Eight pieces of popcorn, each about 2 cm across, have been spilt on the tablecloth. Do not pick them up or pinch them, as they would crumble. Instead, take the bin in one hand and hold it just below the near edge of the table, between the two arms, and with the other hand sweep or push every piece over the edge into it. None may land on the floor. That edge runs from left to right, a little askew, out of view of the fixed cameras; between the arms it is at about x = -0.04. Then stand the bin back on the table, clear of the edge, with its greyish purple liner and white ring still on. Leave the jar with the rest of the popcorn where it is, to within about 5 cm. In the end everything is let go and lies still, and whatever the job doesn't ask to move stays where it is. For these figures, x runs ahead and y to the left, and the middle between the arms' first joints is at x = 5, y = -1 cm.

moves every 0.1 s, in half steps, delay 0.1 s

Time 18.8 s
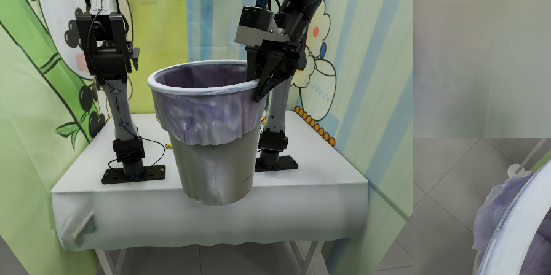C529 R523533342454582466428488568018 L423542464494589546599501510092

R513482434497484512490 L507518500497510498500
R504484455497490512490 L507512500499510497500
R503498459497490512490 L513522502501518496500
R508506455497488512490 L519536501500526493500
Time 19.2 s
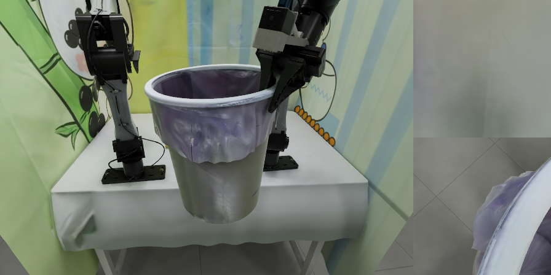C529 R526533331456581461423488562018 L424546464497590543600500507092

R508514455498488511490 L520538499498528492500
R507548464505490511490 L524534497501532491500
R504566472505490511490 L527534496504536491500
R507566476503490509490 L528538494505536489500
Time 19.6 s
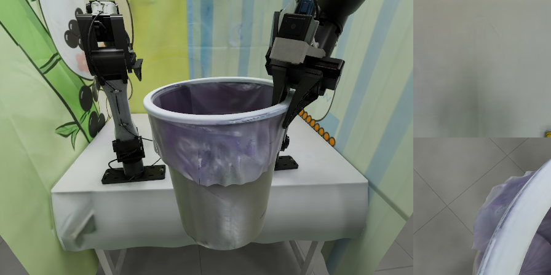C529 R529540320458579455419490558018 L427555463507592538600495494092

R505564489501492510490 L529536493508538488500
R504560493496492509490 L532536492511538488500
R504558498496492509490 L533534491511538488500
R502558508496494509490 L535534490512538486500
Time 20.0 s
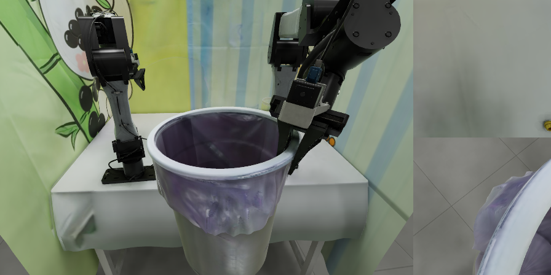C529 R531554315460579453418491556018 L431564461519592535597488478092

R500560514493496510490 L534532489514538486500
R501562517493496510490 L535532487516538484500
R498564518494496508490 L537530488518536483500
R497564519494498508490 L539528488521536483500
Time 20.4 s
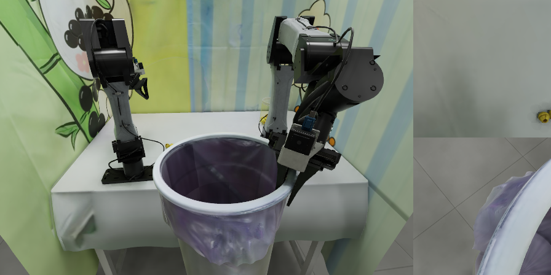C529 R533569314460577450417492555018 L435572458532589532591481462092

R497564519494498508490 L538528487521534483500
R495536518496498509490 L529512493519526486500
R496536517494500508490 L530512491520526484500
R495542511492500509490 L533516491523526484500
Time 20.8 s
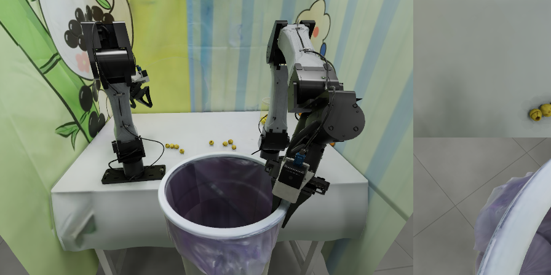C529 R533581315460576449416493555018 L439577455542585531583477450092

R496556514492500509490 L537526484524528482500
R493568517497500508490 L541524482528530480500
R494574516497502508490 L544522481532530478500
R494572513497502508490 L542518484532528481500
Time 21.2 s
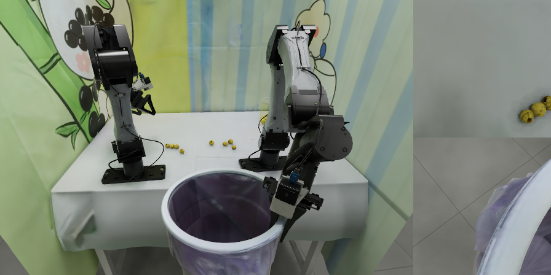C529 R534592314460573444416496554018 L444585450554579530574473438092

R494578516500502507490 L543516483536526478500
R492582519502502508490 L545514479539526478500
R492570516502502508490 L541510482536522478500
R492572519504502508490 L540506483540520479500
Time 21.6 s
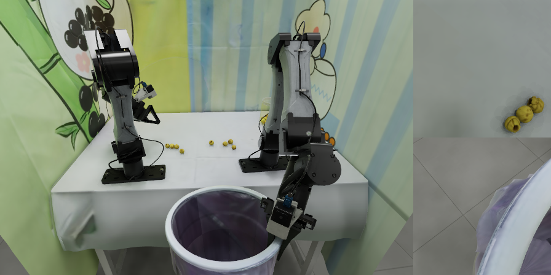C529 R535605314461571442416498554018 L451591445565569531563473427092

R491574518502502508490 L541506482543518478500
R491566518502502508490 L540504483542516480500
R491572525506502509490 L541502482545514479500
R490572527506502509490 L542500480548510479500
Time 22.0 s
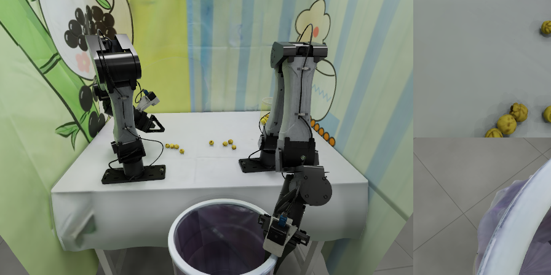C529 R535618315461571441416499555018 L456595440574558535555479419092

R489558524506502509490 L537496484543508483500
R488544536506502509490 L533496486543506483500
R488530540504502508490 L529500488542504484500
R487520537502502508490 L527502489536502486500
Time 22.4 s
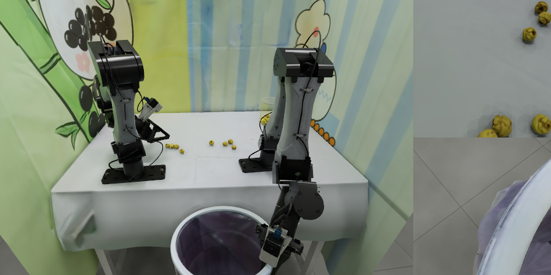C529 R535627318461571442416498555018 L462598436579546541551488415092

R487512542504502508490 L517502497529500488500
R485504541504502508490 L511502502523500491500
R485498538503502509490 L507504504517500492500
R486492529499500509490 L506504502513498492500
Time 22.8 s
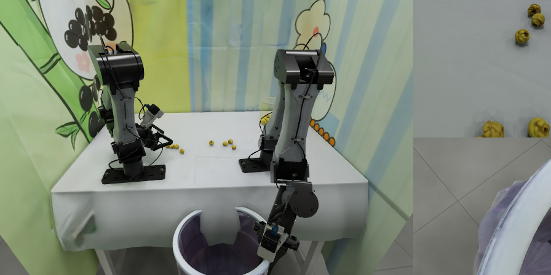C529 R535630323461573444416497555018 L464601434580540544550495413092

R485486523499500509490 L506502502511498491500
R485486523499500509490 L503504502510498492500
R485484523499500509490 L502504504509498494500
R482482519497500508490 L501502506509498494500
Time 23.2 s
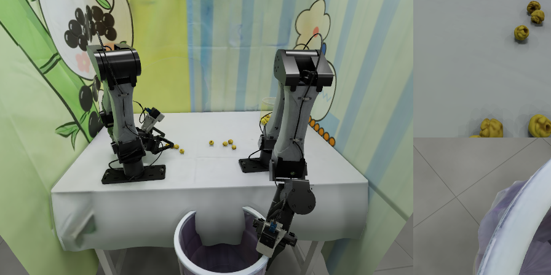C529 R536631326461573444416497554018 L465604434581538544549496413092

R482478512496500509490 L501498506506498494500
R484476506496500509490 L502494504506498494500
R485476504496500509490 L502490504506498494500
R485476504496500509490 L502490504506498494500
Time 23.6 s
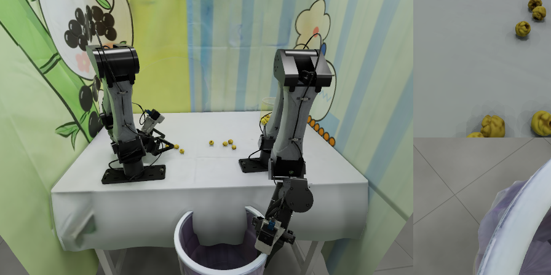C529 R535631327461573444416497555018 L465605434581538544549496413092

R484478506496500509490 L501490506506498494500
R484478506496500509490 L501490506506498494500
R484480506496500509490 L502490504506498494500
R484478506496500509490 L502490504506498494500
R484480506497500508490 L501490506506498494500
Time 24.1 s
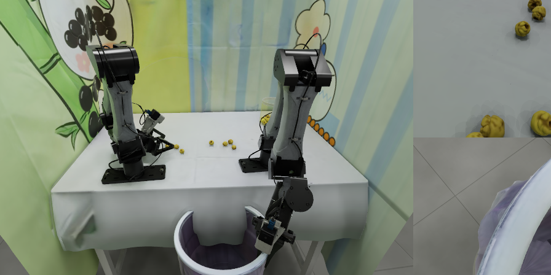C529 R535631327461573444416497554018 L465605434581538544549496413092

R486480507499500509490 L502490504506498494500
R486480507499500509490 L502490504506498494500
R484480506499500509490 L501490506506498494500
R485480504496500509490 L501490506506498494500
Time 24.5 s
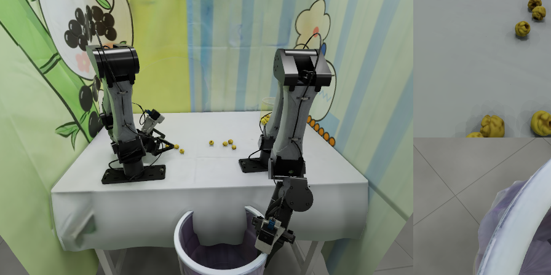C529 R535631327461573444416497554018 L465605434581538544549496413092

R485480504496500509490 L502490504506498494500
R484480506496500509490 L502490504506498494500
R486482507499500509490 L501490506506498494500
R486482507499500509490 L502490504506498494500
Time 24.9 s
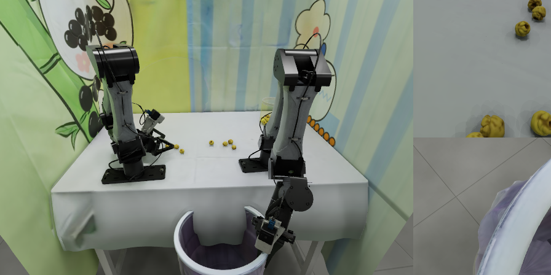C529 R535631327461573443416497554018 L465605434581538544549496413092

R486482507499500509490 L502490504506498494500
R486482507499500509490 L501494506506498494500
R484480506499500509490 L501498506506498494500
R484480506499500509490 L502506504506498494500
R484480506499500509490 L505512503504498493500
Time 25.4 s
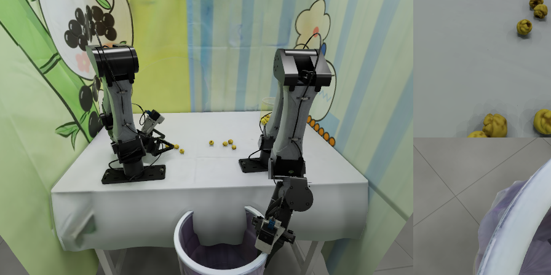C529 R535631327461573444416497554018 L464606434581538545549498413092

R485480504496500509490 L506514502504498493500
R485480504496502509490 L509514501501498491500
R485480504496502509490 L516510498499504490500
R484480506497502508490 L524504492499512490500
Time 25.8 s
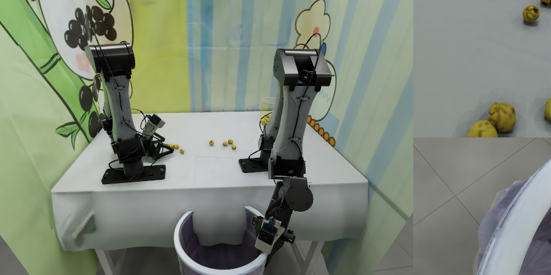C529 R535631327461573444416497554018 L464610435580539545549500413092

R484480506497502508490 L535498487499522490500
R485480504496500509490 L538492487501528491500
R485480504496500509490 L538490489504530493500
R484480506499502509490 L535490497508532496500
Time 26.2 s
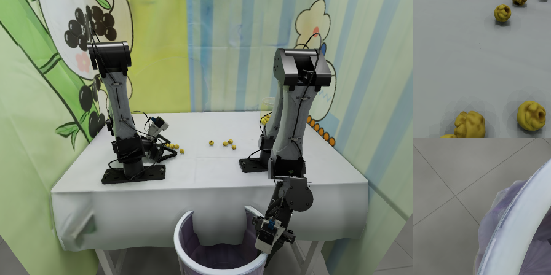C529 R535630327461573443416497554018 L470611431587537532536495407092

R486482507499502509490 L534490496508530496479
R484482506499502509490 L528490497508528496479
R483478503496502509490 L526490498507524497475
R484478502496500509490 L523490498508522496484
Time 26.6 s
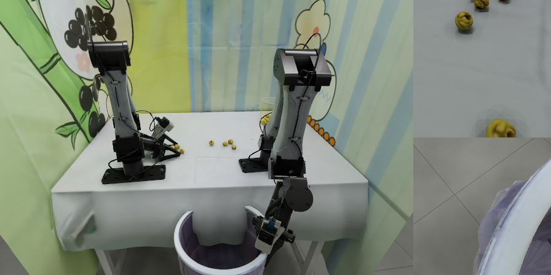C529 R535631327461573444416497554018 L475611429591537517520496402064

R484478502496500509490 L524492492505522496493
R483478503496502509490 L525494491505522496500
R483478503496502509490 L532496485506528494500
R483478503496500509490 L534498482506532494500
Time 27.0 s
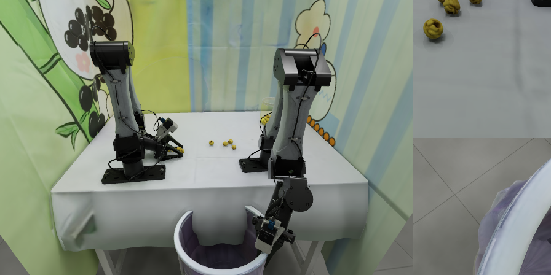C529 R535631327461573444416497554018 L479611425593536505507496400057

R484478502496500509490 L538498475505536496500
R483478503496502509490 L539500466504540498500
R483478503496502509490 L542500463503542499500
R483478503496502509490 L542500463503542499500
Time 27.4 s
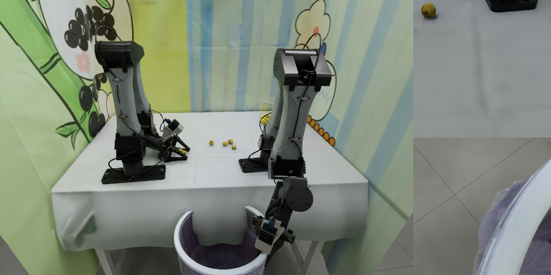C529 R535631327461573444416497554018 L486611419592535484484498401057

R483478503496502509490 L540500457500544500500
R483478503496502509490 L540500457498544499500
R485482504497502508490 L540500454498544499500
R487490506500502507490 L536500449500542500500
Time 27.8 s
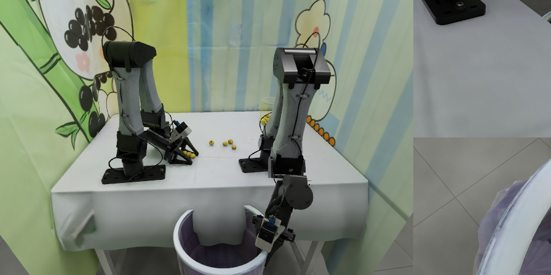C529 R535629327460572443416497554018 L492611411585535461458499409057

R491496506 L534500446499542502500
R494498506 L532500444497542501500
R495498504 L534498446497542501500
R495498504 L533500443497544501500
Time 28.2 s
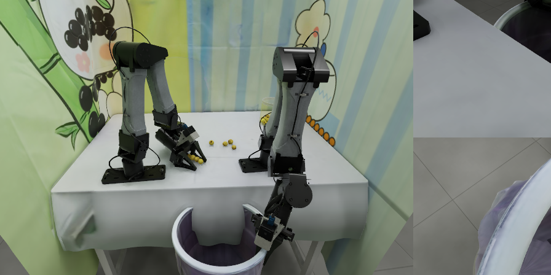C529 R534629327459571443416496554018 L497612401572535441437499423057

R495498504 L534500441497544501500
R493498503 L534500441498544499500
R493498503 L530500436499542502500
R496498502 L528500432499542502500
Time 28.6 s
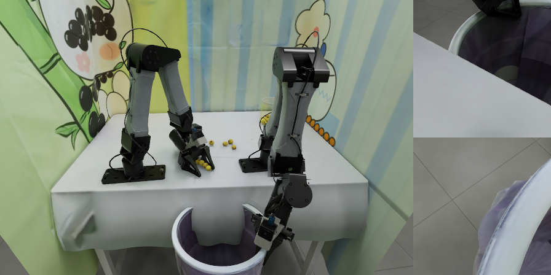C529 R534629327459571443416495554018 L502611391554535424419500442057

R496498502 L523500429499542502500
R496498502 L520500430496540502500
R496498502 L513500427497538501500
R496498502 L507500425497538501500
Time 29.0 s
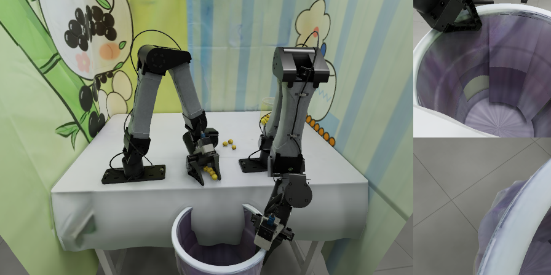C529 R534629327459571443416495555018 L505612378534535413407500464057

R496498502 L498500424498538503500
R496498502 L495500425499536502500
L492500425499536502500
L490500424499536502500
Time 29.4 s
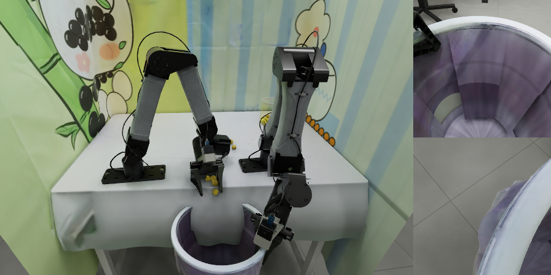C529 R533628327458571443416495555018 L503612365513536408401499485057

L493494428499534502536
L493490428499534502536
L498472446497524501516
L504456464496516499500
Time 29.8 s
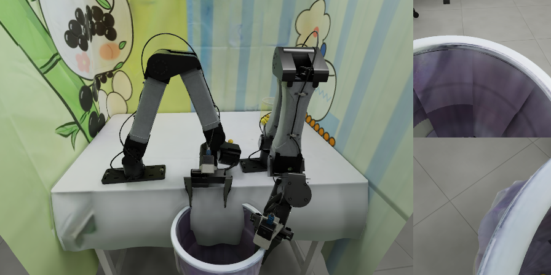C529 R533628327458571443417494555018 L500610354493536407400495506092

L518442505497496498500
L537432534497482491500
L553440557497472486500
L562458573498468489500
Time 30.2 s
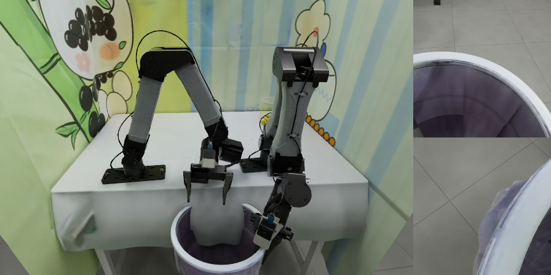C529 R533628328458571443417494555018 L502604357498536407400494500092

L561470574498468492500
L557476576498470489500
L556480578499470490500
L554482581499470490500
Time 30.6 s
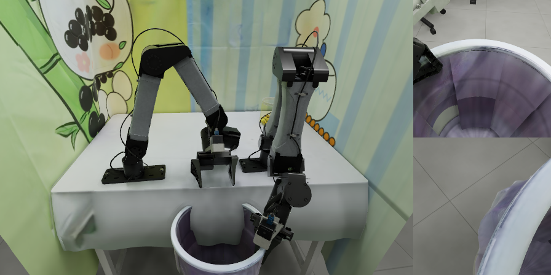C529 R533628328458571443417494555018 L510602370515536408402495481092

L542486556498480492500
L535488559496478495500
L532492567497476498500
L537492585498470496500
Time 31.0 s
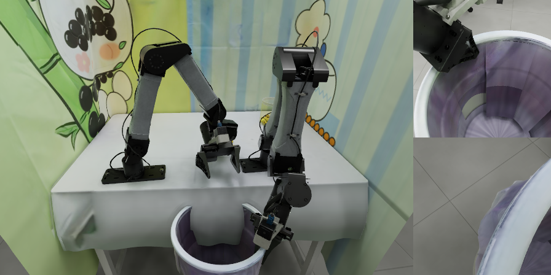C529 R533628328458571443417494555018 L515601380528537411405497468092

L530490563498478496500
L525492564498480496500
L523492573498476496500
L526494591498472496500
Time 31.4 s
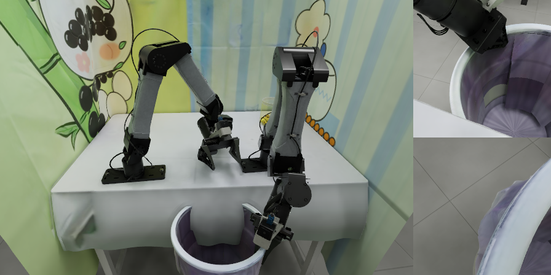C529 R533628328458571443417494555018 L518601391540537416410496456092

L521492567499480494500
L516494566499480494500
L511494574499478494500
L512492594499472494500
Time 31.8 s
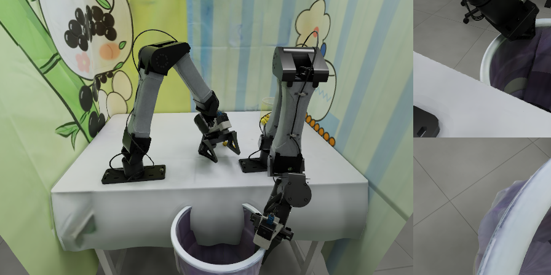C529 R533628328458571443417494555018 L519601403550537422417496445092

L511492570499480494500
L506492567500480493500
L501494575499478494500
L497494594499472494500
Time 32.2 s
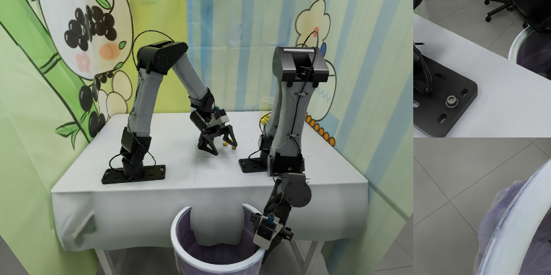C529 R533628328458571443417494555018 L519601414560537429424496435092

L501492570500480493500
L496492567502480494500
L492492574499478494500
L487492588499474494500
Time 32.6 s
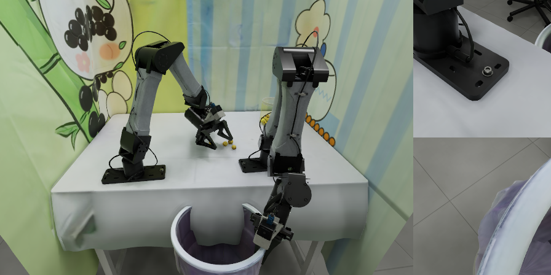C529 R533628328458571443417494555018 L517601425568537437433497426092

L491494571499480494500
L491496557501484496500
L493498550502486494500
L491500549502486494500
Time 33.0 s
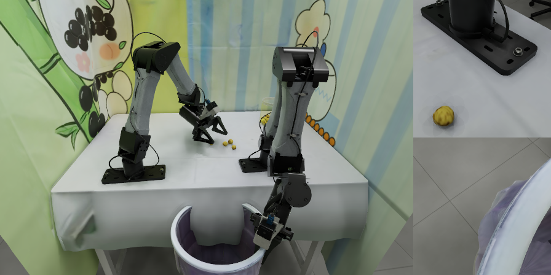C529 R533628328458571443417494555018 L514601435575537444441496419092

L493502546502486494500
L497500541502490494500
L497498537501490496500
L500496529501492496500
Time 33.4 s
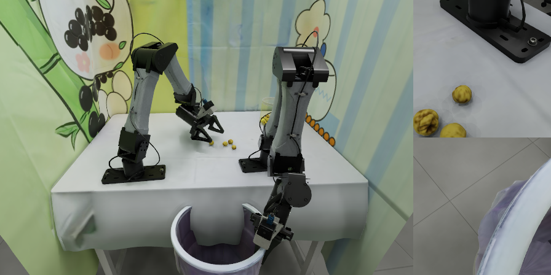C529 R533628328458571443417494555018 L512603440578537449446496416092

L502500526501494496500
L501504524501494496500
L500506529501494496500
L500506529502494494500
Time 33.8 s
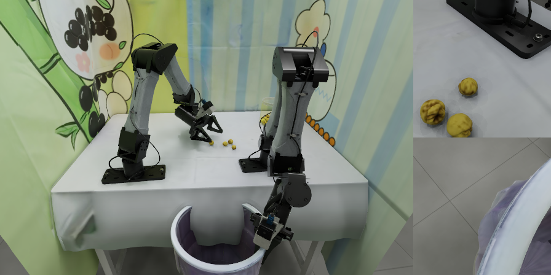C529 R533628328458571443417494555018 L511604441578537450448495415092

L503502524502494494500
L504498519502496494500
L503496517501496496500
L504494515501496496500
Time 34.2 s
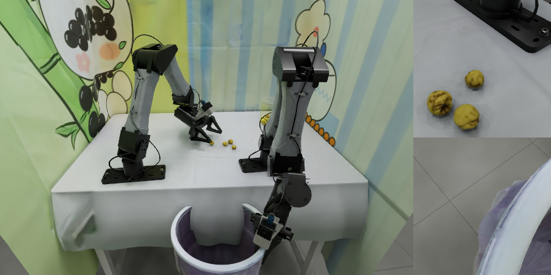C529 R533628328458571443417494555018 L511605442579537451448496414092

L504494515501496496500
L503494514501498496500
L503494514
L504496515502498494500
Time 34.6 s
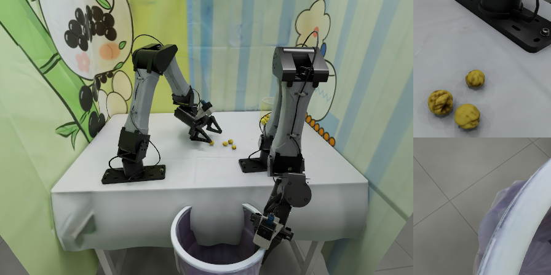C529 R533628328458571443417494555018 L511605442579537451449496414092

L504494515502498494500
L504494515502498494500
L504494515502498494500
L504494515502498494500
L504494515502498494500
L504500515502498494500
L505506518502498494500
L506516516502498494500
L508524517502498494500
L514524519502500494500
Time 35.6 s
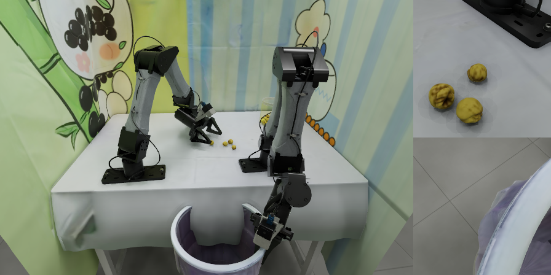C529 R533628328458571443417494555018 L511608443579537451449496414092

L519522518501502496500
L531510515502506494500
L540502512503510492500
L545498504502512494500
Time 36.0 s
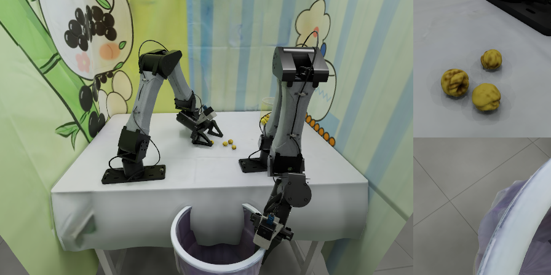C529 R533628328458571443417494555018 L514611447579536450448497415092

L549498494501514496500
L547498488499514497500
L545496487498514496500
L544496481497514498500
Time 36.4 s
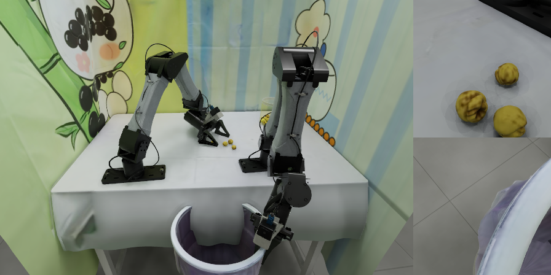C529 R533628328458571443417494555018 L521611446575536445441498419092

L543498478498514496500
L539498471499514497500
L535498466497514498500
L527498463497514498500
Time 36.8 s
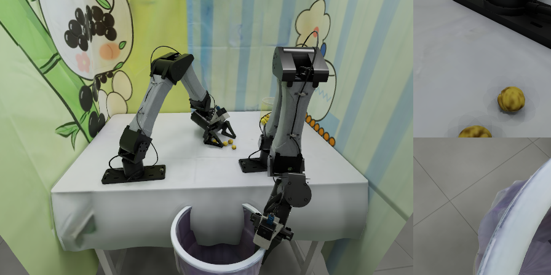C529 R533628328458571443417494555018 L526611442571536439435498424092

L524500461498512499500
L516500458499510497500
L509500453498510499500
L499498451496508499480
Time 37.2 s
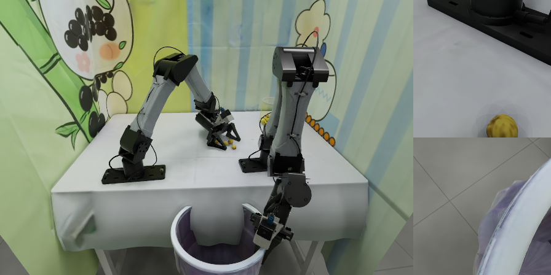C529 R533628328458571443417494555018 L529611437568535435431499427092

L494500448496508502480
L493500450496508502475
L491500456498506503484
L489504455499506504493
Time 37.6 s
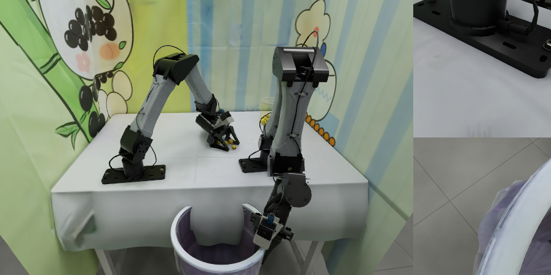C529 R533628328458571443417494555018 L528611431566534433429500429057

L486506452498506506500
L480506446498508506500
L477508441498508506500
L471508435498510506500
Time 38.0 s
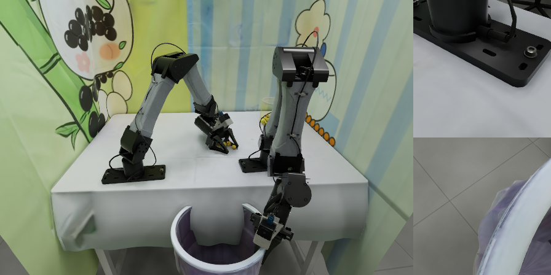C529 R533628328458571443417494555018 L526611426565533432428500431057

L467508430500510507500
L463508425501510506500
L458508422500510507500
L460508419500514507500
